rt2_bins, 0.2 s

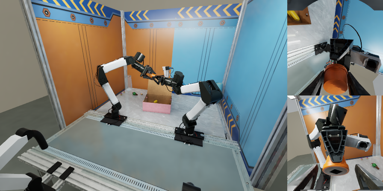R 148 6 356, 4 98 22, 99 -1 -16, 80. L 150 20 364, -1 -89 -46, 13 -46 88, 50. Camera -828 -270 634, 86 33 -39, 36 -93 0

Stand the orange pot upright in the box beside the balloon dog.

0 128 129 128 128 128 128 38 128 128 128 128 128 128 238
